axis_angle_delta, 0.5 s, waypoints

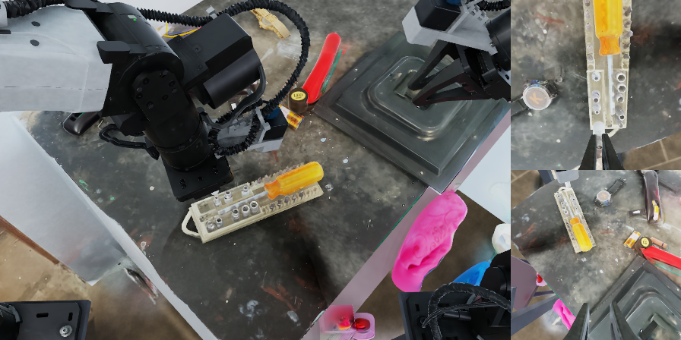R 244 -218 186, 1 63 -77, 100 0 2, 20. L 170 45 95, 5 -18 -98, -94 -34 1, 6. Camera -85 -1 569, 50 -3 -87, -3 -100 2

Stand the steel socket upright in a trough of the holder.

right position: -0.2 0.1 0.0; rotation: 0.21 0.97 -0.13 1.1; gripper: 1.9
left position: -0.4 1.2 -1.8; rotation: 0.89 0.16 0.43 6.6; gripper: 0.0
